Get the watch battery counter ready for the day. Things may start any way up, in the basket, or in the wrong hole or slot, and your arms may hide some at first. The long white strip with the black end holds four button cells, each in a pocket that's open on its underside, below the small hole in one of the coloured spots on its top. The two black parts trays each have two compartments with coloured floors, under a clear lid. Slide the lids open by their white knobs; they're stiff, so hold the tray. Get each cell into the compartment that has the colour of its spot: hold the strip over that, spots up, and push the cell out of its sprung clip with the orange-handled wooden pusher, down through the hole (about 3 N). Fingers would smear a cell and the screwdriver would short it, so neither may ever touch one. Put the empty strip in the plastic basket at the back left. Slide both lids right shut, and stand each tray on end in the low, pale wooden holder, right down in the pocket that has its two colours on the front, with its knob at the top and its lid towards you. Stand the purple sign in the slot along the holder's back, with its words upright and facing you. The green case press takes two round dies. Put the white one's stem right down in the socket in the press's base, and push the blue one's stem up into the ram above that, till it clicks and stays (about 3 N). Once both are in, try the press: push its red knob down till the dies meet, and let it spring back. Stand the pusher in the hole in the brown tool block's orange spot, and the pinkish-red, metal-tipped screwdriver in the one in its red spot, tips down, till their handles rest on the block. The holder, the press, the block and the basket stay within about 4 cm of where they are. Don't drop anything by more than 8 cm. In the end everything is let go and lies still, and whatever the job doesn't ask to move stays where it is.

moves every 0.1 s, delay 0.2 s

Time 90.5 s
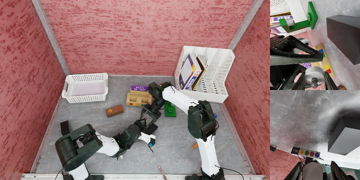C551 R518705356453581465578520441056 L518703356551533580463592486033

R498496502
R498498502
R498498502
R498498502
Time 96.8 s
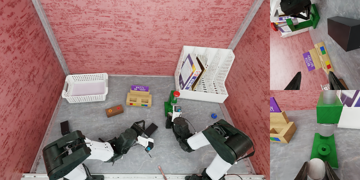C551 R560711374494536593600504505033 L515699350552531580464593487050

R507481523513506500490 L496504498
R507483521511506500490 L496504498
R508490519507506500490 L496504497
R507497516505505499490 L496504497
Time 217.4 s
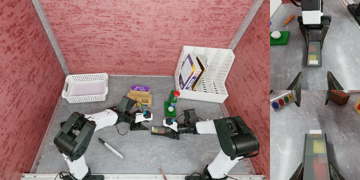C551 R544719346415551511513499599044 L524701347583555495491505401044

R499504493 L502516494496501503500
R499503494 L502517494495501503500
R499502494 L503518493495501503500
R499503493 L503518493496501503500
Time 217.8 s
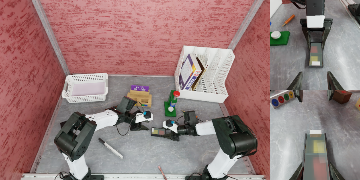C551 R545720346415551512513498599044 L525702347584555495491505401044

R499503492497498500490 L502516493496501503500
R499503492497498500490 L500515494496500503500
R499503492497498500490 L499515494495500503500
R499503492497498500490 L498515494495500503500
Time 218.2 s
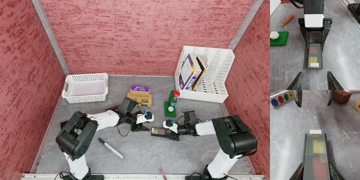C551 R544720346414550512513497599044 L526703347584555495491505401044

R499503492497499500490 L498514494495501503500
R500502494 L498514494495501503500
R500501494 L498514494495501503500
R500501494 L498514494495501503500
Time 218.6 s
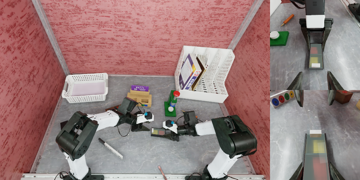C551 R544721345415551511512498599044 L526703347584555496491505401044

R500501494 L498514494495501503500
R500501495 L498514494495501503500
R500501495 L498512494496501503500
R500501495 L499507495497501502500
R500501495 L499504495
R500501495 L500503496
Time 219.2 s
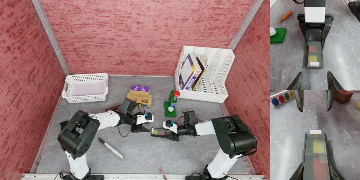C551 R544721345415551511512498599044 L525705346583556494491502400044

R500501495 L500503496
R500501495 L500502496
R500501496 L499503497
R500501496 L499502497
R500501496 L500503497
R500501496 L500502496
R500501496 L500502497
R500501496 L500502497
R500501496 L500502497
R500501496 L500502497
R500501497 L500502497
R500501498 L500502497
L500502498
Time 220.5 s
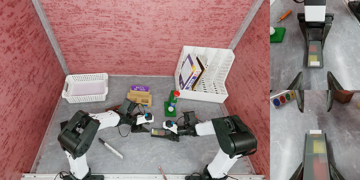C551 R544721345414550511512499599044 L525706346582556494491502400044

L500501499
L500500499
L507506501501501501500
L512510503
L514510505502501502500
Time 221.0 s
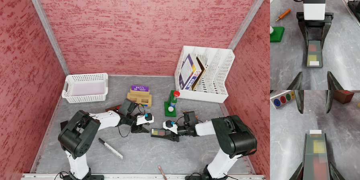C551 R544721344414550510511499599044 L525706345582557493491501400044

L515505509504500501500
L515499512506499499500
L514498511505499499500
L511498510504499499500
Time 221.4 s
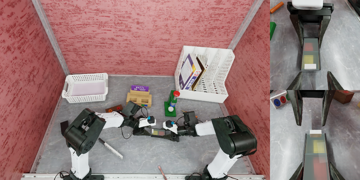C551 R544721344414550510511499599044 L528712344580560489488498401044

L510498509504498498500
L509498509504498498500
L509500507504498498500
L508503505503499499500
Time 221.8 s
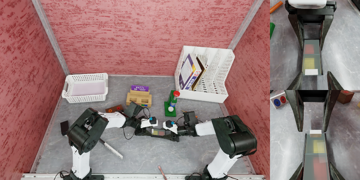C551 R544721344414550510511499599044 L531714344579560490488500401044

L506502505502499499500
L504500505
L503499505
L503499504
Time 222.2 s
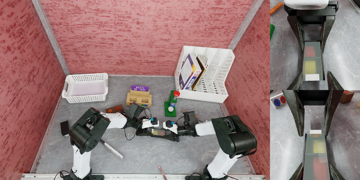C551 R544721344414550510512499599044 L532715344580560491488501401044

L502499504
L502499504
L501499504
L501499504
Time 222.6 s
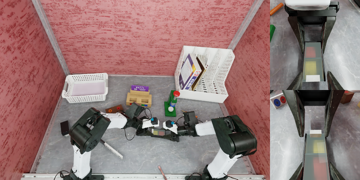C551 R544721344414550510512499599044 L533715344580559491488501401044

L501499504
L501499504
L501499504
L501499504
L501499503
L501499503
L501499502
L501499502
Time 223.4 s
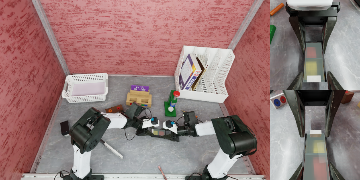C551 R544721344414550510512499599044 L533715345580559492488502401044

L501499502
L501499502
L501499502
L501499502
L501499502
L501499501
L500498501
L501498501
L500498501
L500498501
L501498501501500499460
L501498501501500499460
L500499500500500500472
L500499501501500500479
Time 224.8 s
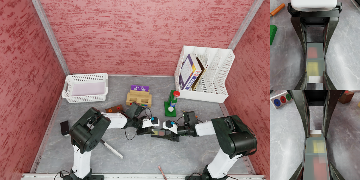C551 R544721344414550511512499599044 L533715345580559492489502401025

L500499501501500500479
L500499501501500500479
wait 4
L491500500
L483500499
L476500499
L470501498
L468501499
L467501498
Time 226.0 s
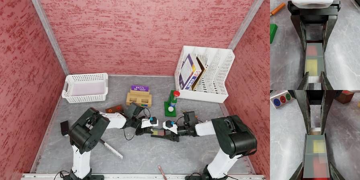C551 R544721344414550511511499599044 L531714345580559492489502401022

L469501498
L471501498
L475501497
L481501497
